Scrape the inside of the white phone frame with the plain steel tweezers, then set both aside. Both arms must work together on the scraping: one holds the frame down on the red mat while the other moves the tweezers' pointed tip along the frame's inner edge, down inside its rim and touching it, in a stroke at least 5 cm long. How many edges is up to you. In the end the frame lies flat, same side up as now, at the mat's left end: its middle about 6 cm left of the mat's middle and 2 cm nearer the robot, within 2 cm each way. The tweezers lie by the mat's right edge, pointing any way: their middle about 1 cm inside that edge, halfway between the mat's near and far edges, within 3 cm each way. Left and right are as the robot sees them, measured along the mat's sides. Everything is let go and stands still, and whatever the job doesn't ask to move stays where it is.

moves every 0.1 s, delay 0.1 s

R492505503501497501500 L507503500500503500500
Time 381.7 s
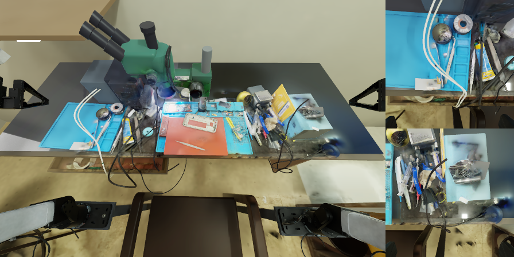C562 R612572304500587548600500499095 L388575305499590543600501501095

R483510507502493501500 L513506499500507499500
R472515511503489502490 L522510498501511499494
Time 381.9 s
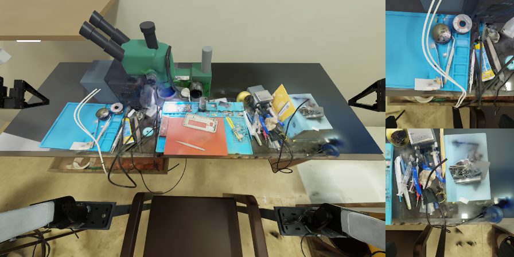C562 R612573304500588548600500500095 L389575305500590543600500500095

R464514514505486503490 L526510498502513499494
R463512516507486503494 L530507498504515498500
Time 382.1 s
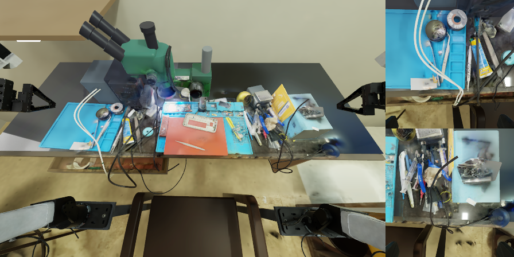C562 R607577305496589546600501506088 L392578304502591541600500495091

R462512517508485504491 L531505499505516498494
R461512518509485505491 L531507500504516498494
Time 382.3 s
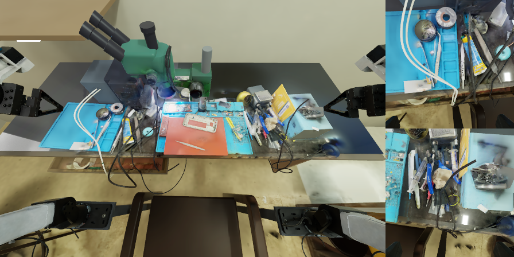C562 R602581307492588547599502514083 L397580304505591541599500487088

R459511519509484505495 L532508500504517498500
R468505516508488505500 L525505501504513498500
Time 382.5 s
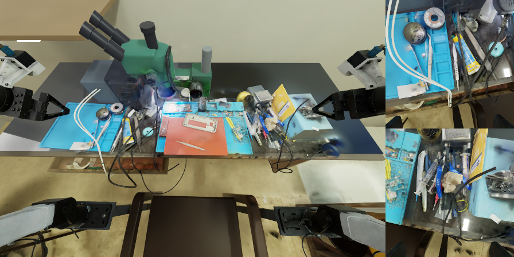C562 R596585309487587547598503521077 L402582303509591541598499479084

R467505517508487505491 L525505500504513497495
R465508518508486505491 L527505500504514497495
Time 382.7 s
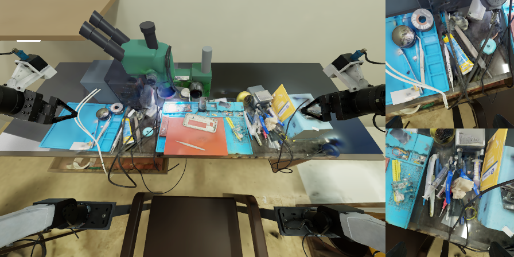C562 R591587311483586548596504527075 L406583303513591540596499472083

R459514518507483505500 L531508499504516497500
R466511516506486504500 L526505500504513497500
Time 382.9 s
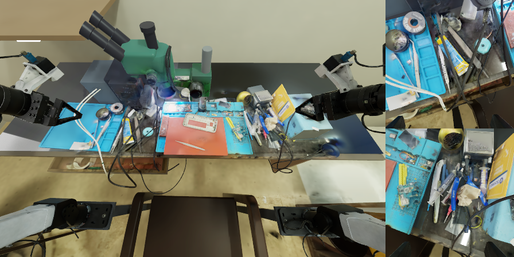C562 R586589313478584549594505533069 L410585303516591539594499466080

R467511517506486504492 L526505500504513497494
R464511518507485505492 L528504500504514497494
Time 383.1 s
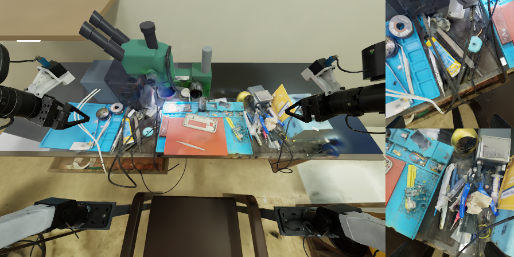C562 R581592315474583549592506540067 L414587303519590538591498459078

R458516518507482505495 L531507499504516497500
R465512515505485504500 L526505499504514497500
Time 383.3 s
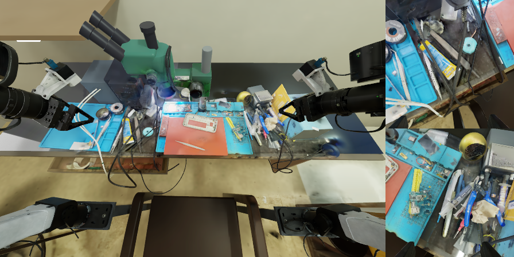C562 R577595317469582549589506546061 L418588303522590537588498453074

R465511516506485505491 L525505500504513496494
R463510517507484505492 L527506500504514496494
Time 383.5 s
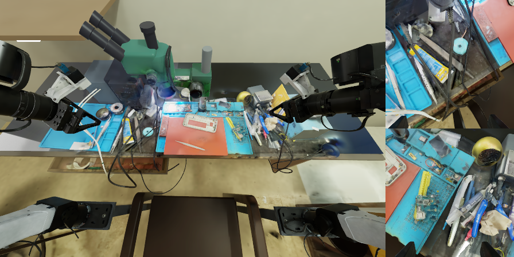C562 R572598319465581547585507552059 L422590302525590536585498447073

R458515517507482505495 L532508499503516496500
R465512513505485504500 L527506499503514496500
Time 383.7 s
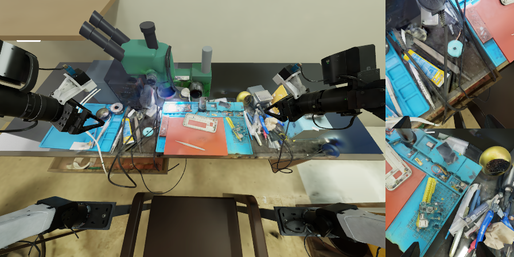C562 R567601321461580546582507558053 L426592302528589535581497442069

R465511514506485505492 L527506500503514496495
R463511515506484505492 L528509500502515497495
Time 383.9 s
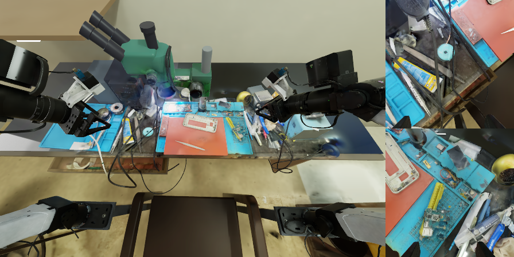C562 R562604323457579544577507563051 L430592302532589534576497436068

R457515516506481506495 L532512500501516497500
R464513512505484505500 L527510500501514497500
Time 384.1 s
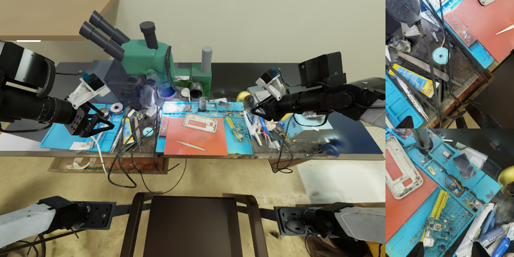C562 R557607325453577543573507568045 L434594302534588532572497431064

R463510512506484505491 L527510500501514496494
R461508514507483506492 L529510499502515496494
